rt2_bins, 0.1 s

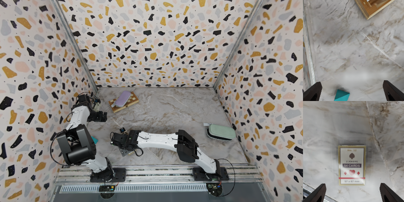R 148 185 69, 27 17 -95, 54 -84 1, 81. L 324 410 120, 34 -3 -94, -4 -100 1, 94. Camera -145 62 870, 64 -2 -77, -1 -100 1

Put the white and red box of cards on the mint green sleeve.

0 129 129 123 128 128 128 36 128 128 128 128 128 128 0
